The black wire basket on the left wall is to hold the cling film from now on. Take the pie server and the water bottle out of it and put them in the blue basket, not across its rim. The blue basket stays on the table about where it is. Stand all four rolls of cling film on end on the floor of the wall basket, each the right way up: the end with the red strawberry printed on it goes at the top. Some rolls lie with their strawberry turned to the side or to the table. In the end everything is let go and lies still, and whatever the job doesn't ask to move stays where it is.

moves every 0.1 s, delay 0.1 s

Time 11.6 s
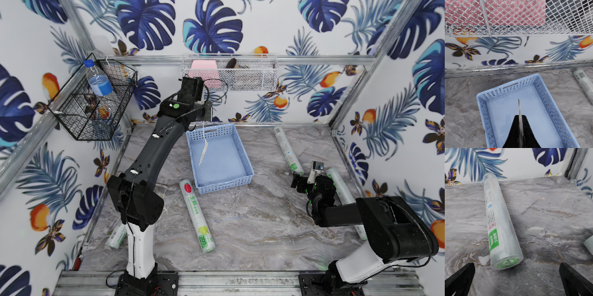C551 R592686367510539591599504488094 L485631403521564574598484487002

L522541505481493475498
L520541505481493475498
L519540506481493475498
L519539507481493476498
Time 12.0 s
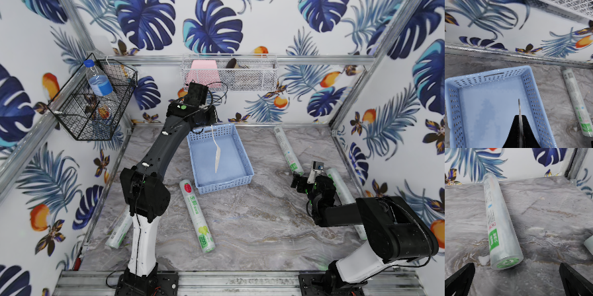C551 R592686367510539591599504488094 L490643406530570565593462498002

L521540507481493476498
L522542506480493476498
L519545505482494479498
L517545506484495482498
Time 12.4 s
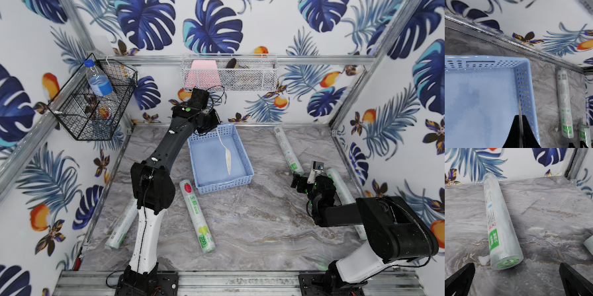C551 R592686367510539591599504488094 L495656409539573555583446513002

L514544506486495485498
L512548506488497489498
L510552506489498493498
L508552505490499495498
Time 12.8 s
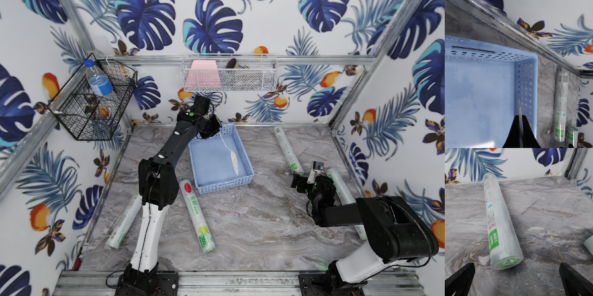C551 R592686367510539591599504488094 L497668412544574550577440521002

L506541502492499497498
L504534501493499497498
L504527501495499497498
L504526501495500498498
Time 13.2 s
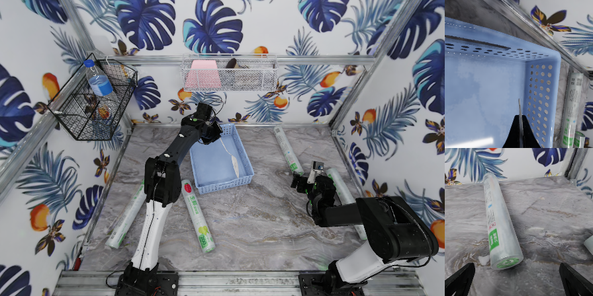C551 R592686367510539591599504488094 L498678414544576548576440525002

L503528500494500498498
L503528498494500498498
L503521498495500498498
L504515499496500498498
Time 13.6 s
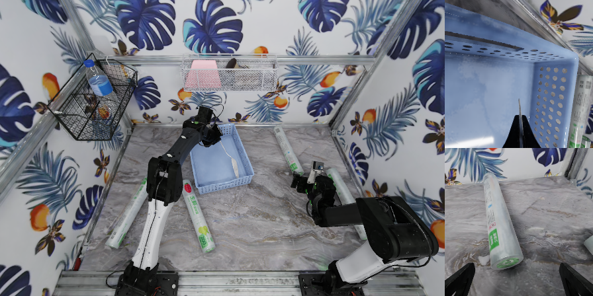C551 R592686367510539591599504488094 L498685414544578546577441527002

L504516498496500498498
L504518498496500498498
L503518497495500498498
L503515497495500498498
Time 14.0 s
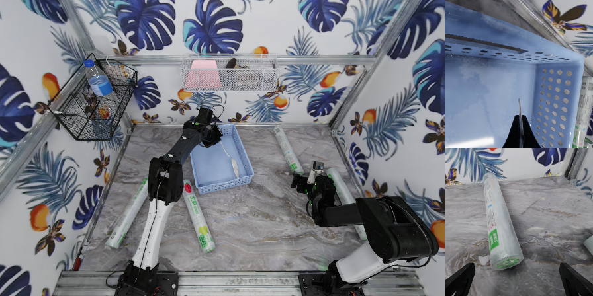C551 R592686367510539591599504488094 L498686415544577546576441526002

L503514496495500498498
L503511495496500498498
L502509494496500499498
L502509494496500499498
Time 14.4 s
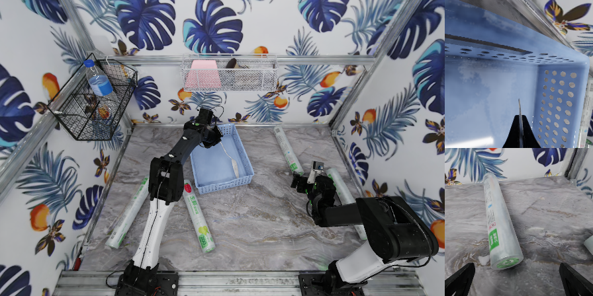C551 R592686367510539591599504488094 L498688416544577546576441527002

L502509494495500499498
L502509494496500499498
L502509494496500499498
L502507495497500499498
L501505496
L500504497
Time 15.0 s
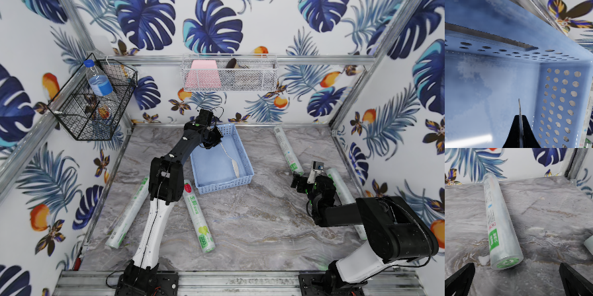C551 R592686367510539591599504488094 L499689415545578543575441529002

L500502499
hold
hold
hold
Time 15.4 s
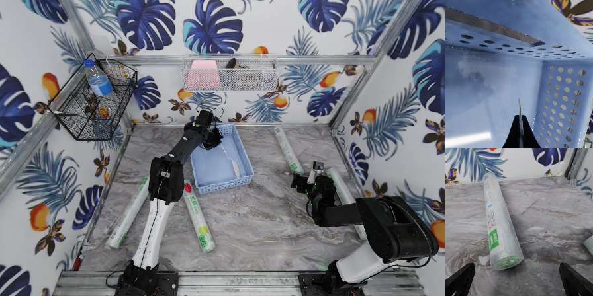C551 R592686367510539591599504488094 L499690414546578542575440530002

L499499501501501501527
L499499501501501501527
L499499501501501501518
hold
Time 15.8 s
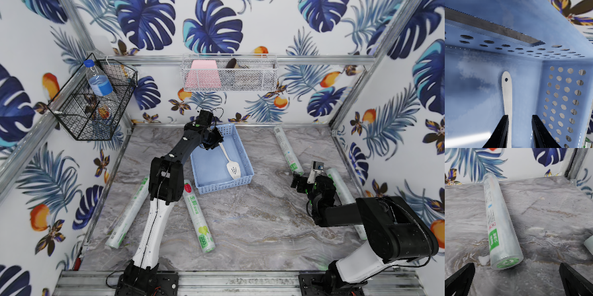C551 R592686367510539591599504488094 L499690414546578542575441529028

hold
hold
L498476499503499499500
L497453498507499498500
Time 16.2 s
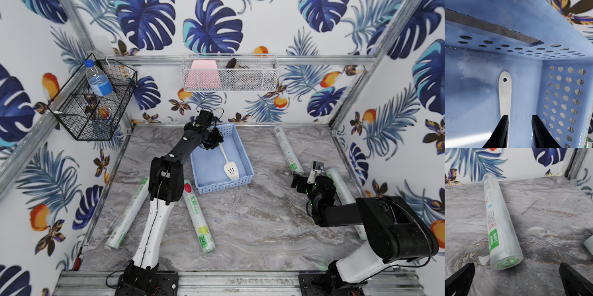C551 R592686367510539591599504488094 L499690414545578542575441528028

L492432496510499498500
L489412494514498497500
L490422497513499497511
L480438494512497501511
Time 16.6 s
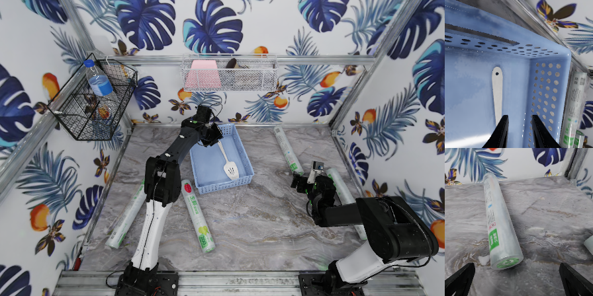C551 R592686367510539591599504488094 L497674412547574548574438524032

L471458491510495505506
L463470486509493509500
L453459486513491512507
L446444489518491515507
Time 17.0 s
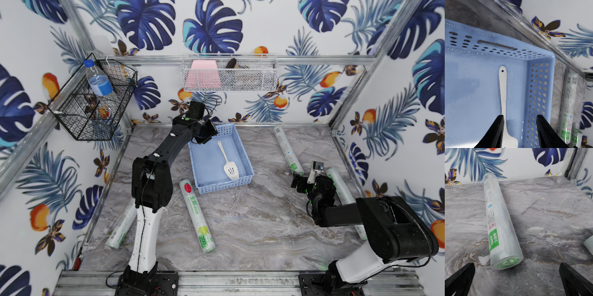C551 R592686367510539591599504488094 L488670407538577552578443526041

L441433491522490516507
L457443497519493512500
L458447496518493513500
L456450494517492515500
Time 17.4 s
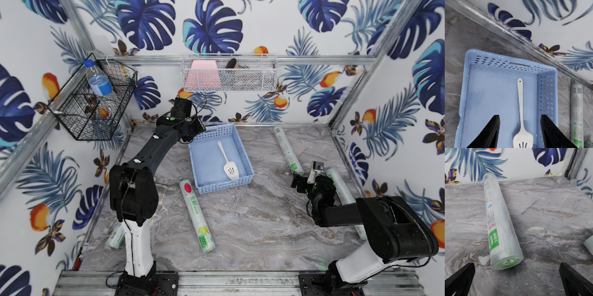C551 R592686367510539591599504488094 L473654405524571566583450524047

L448449489517491517500
L442437488519490518506
L440429489522490518506
L442428489522490519506
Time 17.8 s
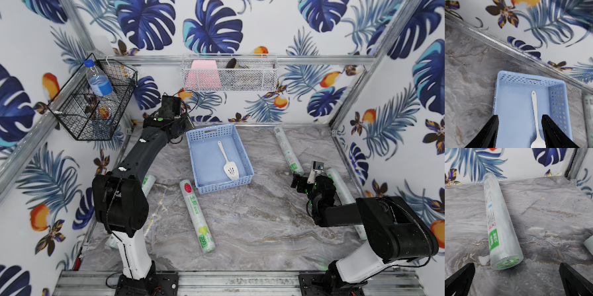C551 R592686367510539591599504488094 L457643401507565575589462525052

L444433488521490519500
L445435488520490519500
L444436487519491519500
L445434486519491519505
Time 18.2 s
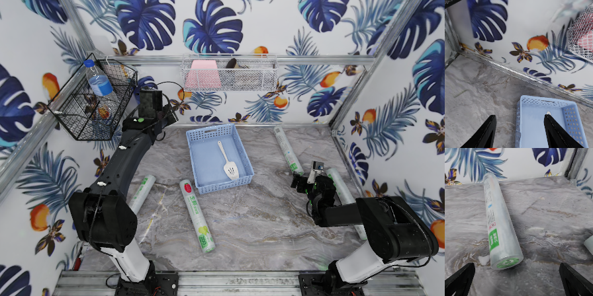C551 R592686367510539591599504488094 L440627398489552585593474528055

L445432485520491519505
L447432484520491519505
L448432483520491519500
L448431483520491520500
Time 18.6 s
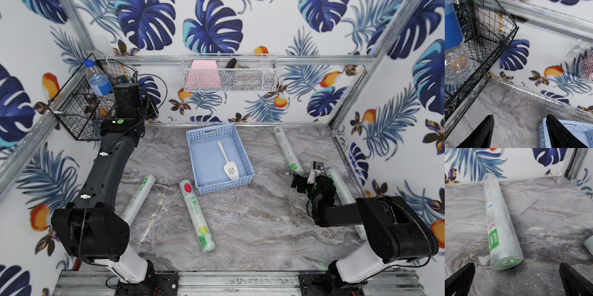C551 R592686367510539591599504488094 L422611395473536590593487533061

L449430482521492520500
L450429481521492520505
L452428480521492520505
L470442484517496515500
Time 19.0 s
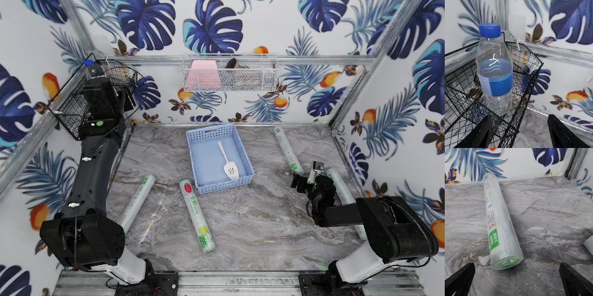C551 R592686367510539591599504488094 L404597392459517590591499541066

L488454488514499510500
L502463491511501506500
L507468491510502503500
L507471491509502502500
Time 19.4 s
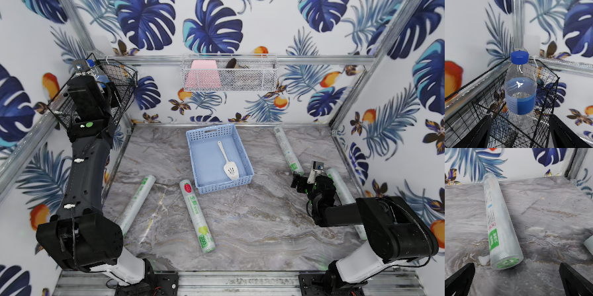C551 R592686367510539591599504488094 L398593391456511589590504544066

L507471491509502502500
L506474492508502502500
L505480494506502501500
L503490497503501500500
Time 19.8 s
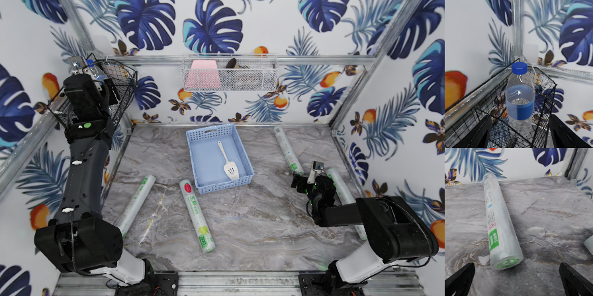C551 R592686367510539591599504488094 L399586389457503590590502543066

L502499501
L501505502
L500506502
L498506502
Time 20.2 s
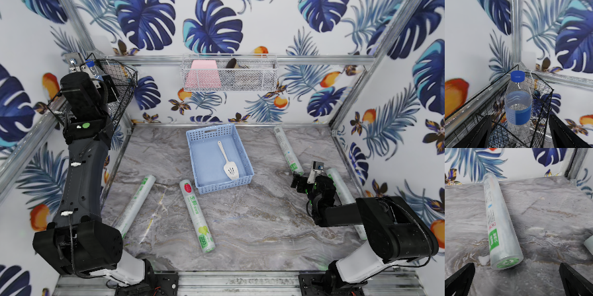C551 R592686367510539591599504488094 L400584389457502590590502543066

L498506502
L499506502
L498505502
L499505502
L499505501
L498505502
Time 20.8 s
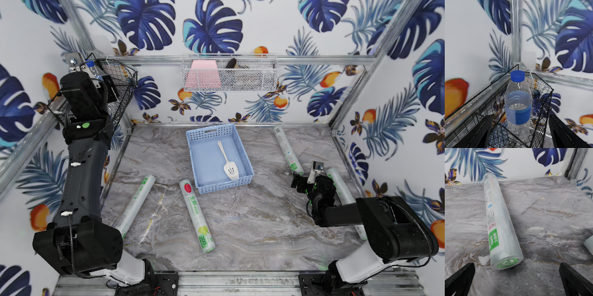C551 R592686367510539591599504488094 L400584389457502590590502543066

L499505502
L499504502
L499504502
L499503501
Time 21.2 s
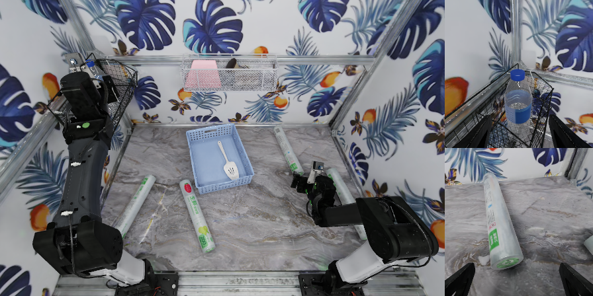C551 R592686367510539591599504488094 L400585389457503590590502543066

L499502501
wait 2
L492499513501500501500
L485496526503500501500
L484495530503500502500
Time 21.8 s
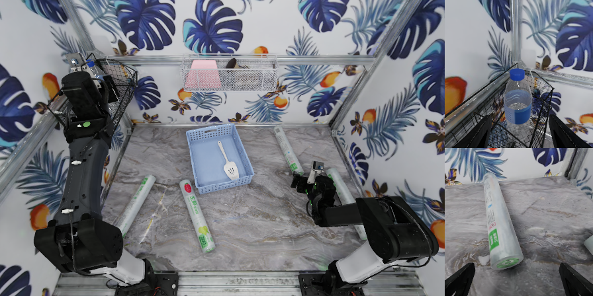C551 R592686367510539591599504488094 L399585393457503590590501543066

L482493532504500502496
L483488529505501502500
L484483527506501503500
L489487516504501502500
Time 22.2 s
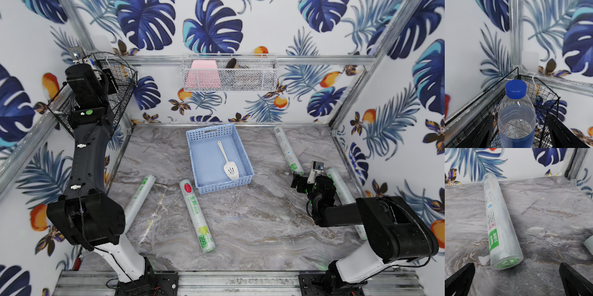C551 R592686367510539591599504488094 L393585404457501590590501543063

L492492514502501502500
L493494512
L492494514
L492499513
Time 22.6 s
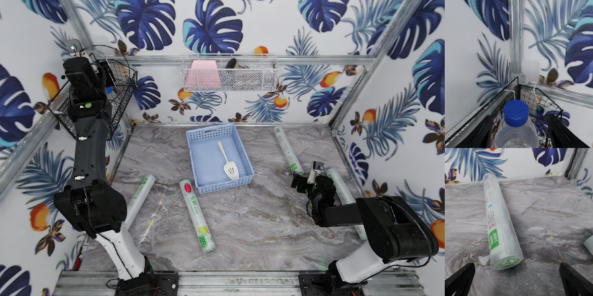C551 R592686367510539591599504488094 L391583409457497590590500543063

L493503511
L494504509
L494502508
L494500507
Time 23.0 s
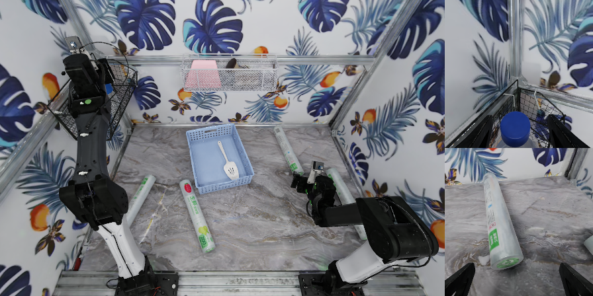C551 R592686367510539591599504488094 L389583413457498590590500543063

L494501507
L495502506
L496503504
L497504502
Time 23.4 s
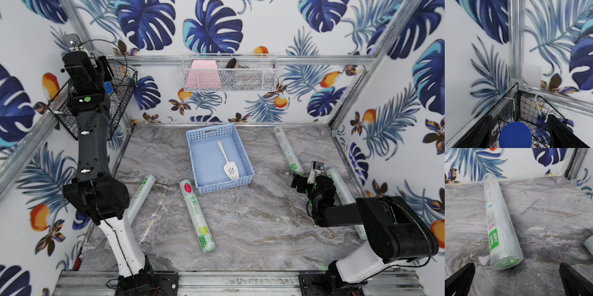C551 R592686367510539591599504488094 L388582415457497590590500543063

L498503500
L498502500
L498502500
L498502500
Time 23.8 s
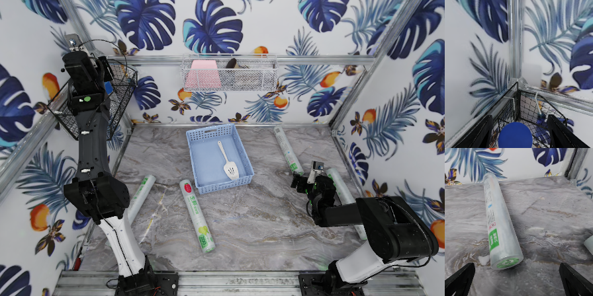C551 R592686367510539591599504488094 L388583415457498590590500543063

hold
hold
hold
hold
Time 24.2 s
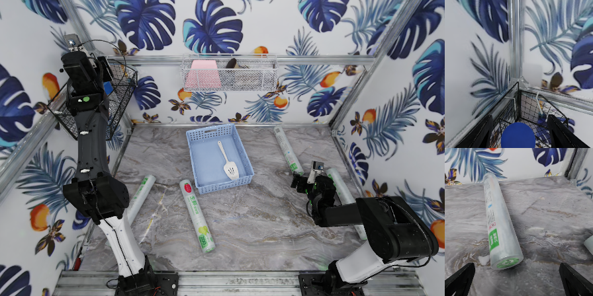C551 R592686367510539591599504488094 L388583414457498590590501543063

L500501500500500500460
L500501500500500500460
L500501500500500500460
L500503501500500500469
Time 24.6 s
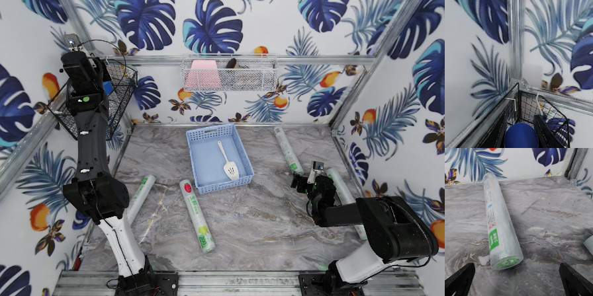C551 R592686367510539591599504488094 L387582414457496590590502543029

L501505501499500499472
L501505500499500499473
L501504500498500499473
L505487492502502500490
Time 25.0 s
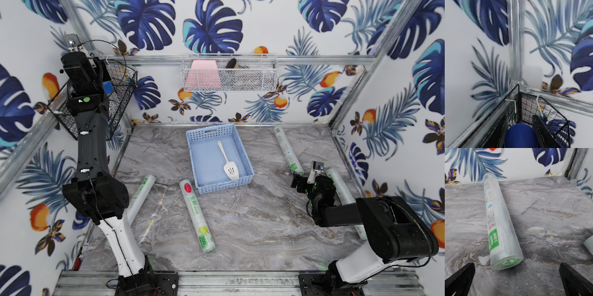C551 R592686367510539591599504488094 L387582414457496590590502543028

L508469484506503502490
L517451475511506503490
L526433467516509505490
L524434468516508505490
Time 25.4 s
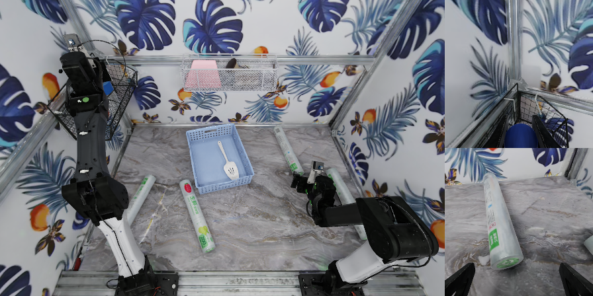C551 R592686367510539591599504488094 L389582413461497592592502540028

L519435471517505505490
L530425467520507506490
L526432470519506505490
L522435471519505505490
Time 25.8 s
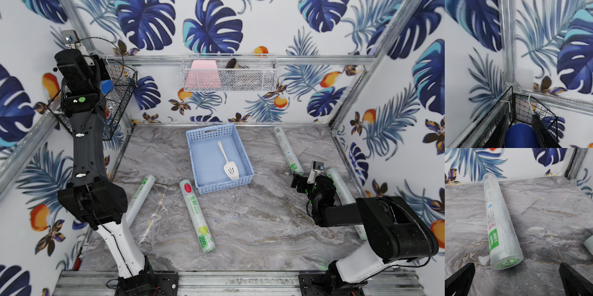C551 R592686367510539591599504488094 L393577411465495594594502535028

L533423466522508506490
L529427468521507505490
L525430470521505505490
L521435472520504504490
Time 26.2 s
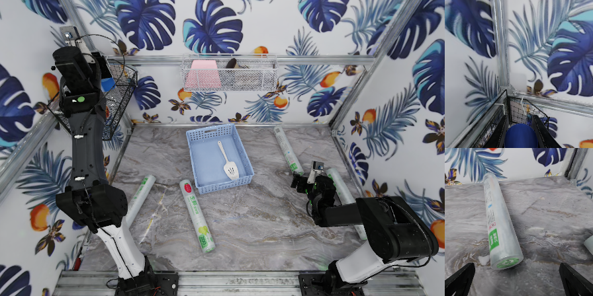C551 R592686367510539591599504488094 L396573409469492595595502532028

L533436472519507504490
L532439473519507504490
L530439473519507503490
L542438471518510502490
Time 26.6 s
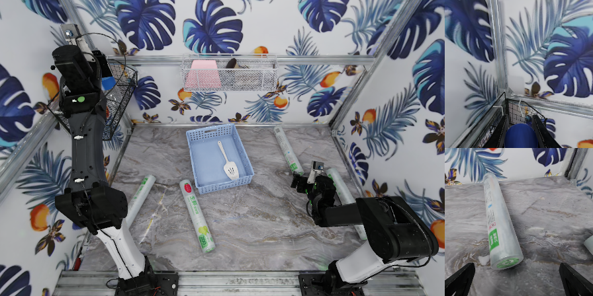C551 R592686367510539591599504488094 L398571407470491595595504531028

L539441474518510501490
L536443475517509501490
L546442474517512500490
L545442474517512499490
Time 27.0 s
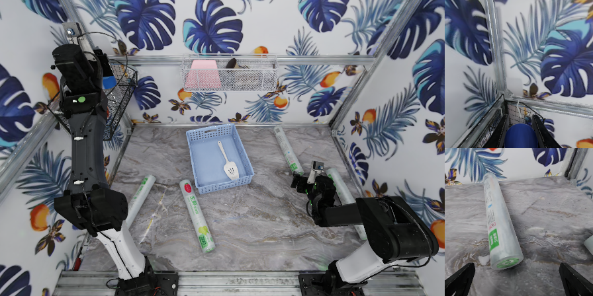C551 R592686367510539591599504488094 L400570407471490595595506530028

L543442474517512499490
L541444475518512498490
L543445476517513497490
L550447476516515497490
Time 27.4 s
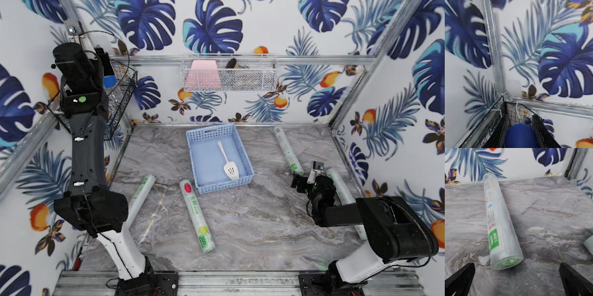C551 R592686367510539591599504488094 L402568405471488595595508530028

L548449478516515496490
L554450478515516496490
L551452479515516495490
L554454480514517494490
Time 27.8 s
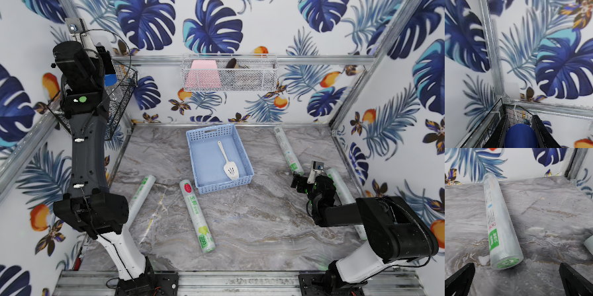C551 R592686367510539591599504488094 L406564404473486595595509528028

L553458482513517494490
L543463483511514496490
L523459478512508498490
L513455475513504499490
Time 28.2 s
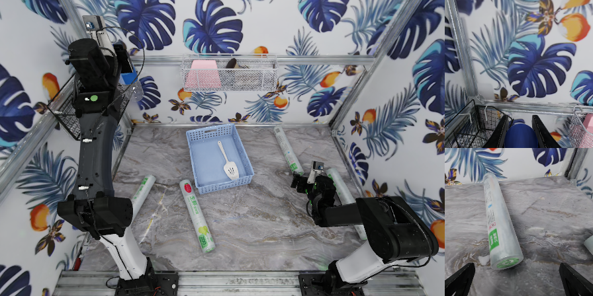C551 R592686367510539591599504488094 L421566406488490599599502512028

L512452474515503500490
L513449473515503501490
L514447472516503501490
L514447472516502501490
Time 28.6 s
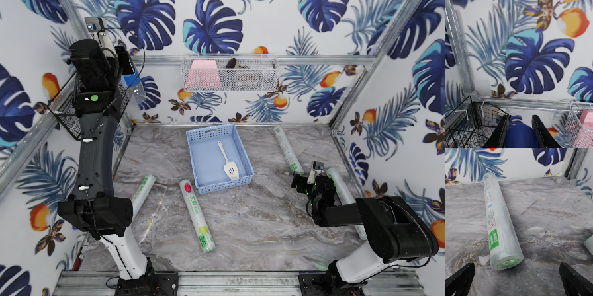C551 R592686367510539591599504488094 L422567406489492599599502511028

L512445471517502501490
L508444471517501501490
L506444471518501501490
L505444470518501501490
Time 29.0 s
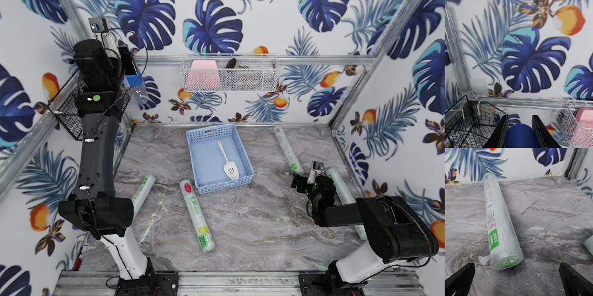C551 R592686367510539591599504488094 L423568406490493599599502510028

L505444470518501501490
L505446472517501501490
L504455479515500501490
L503470489511500501490
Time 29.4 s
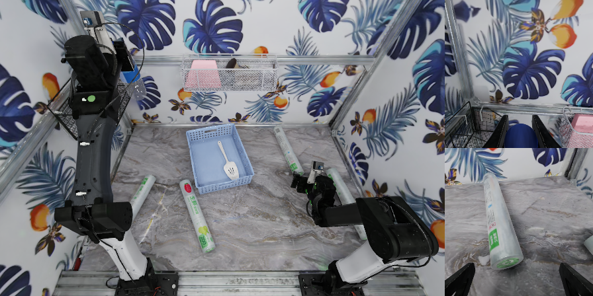C551 R592686367510539591599504488094 L424556399490482598599501510028

L502488499506500500490
L500502506
L499508508
L498510508
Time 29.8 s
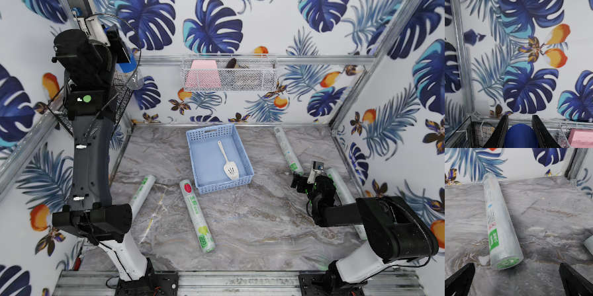C551 R592686367510539591599504488094 L425551397491475596600501509028

L498510508
L498510508
L498510508
L499510507
L499508506
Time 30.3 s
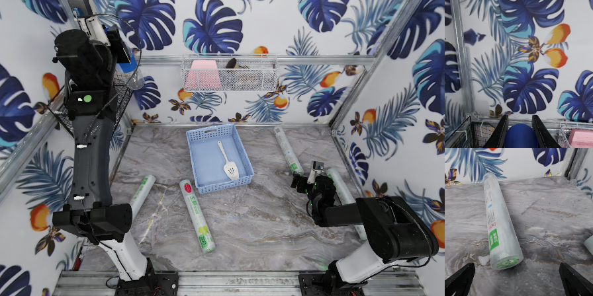C551 R592686367510539591599504488094 L425552398491476597600501509028

L499505503
L500502501
hold
hold
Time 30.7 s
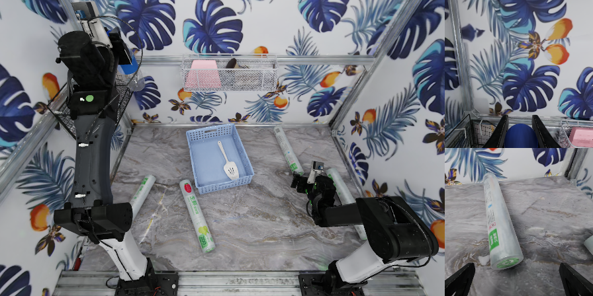C551 R592686367510539591599504488094 L425553399491477597600501509028

hold
L507513500495501497490
L514526501490501495490
L521536500487501492490
L523534494486501491490
L521528487487500490490
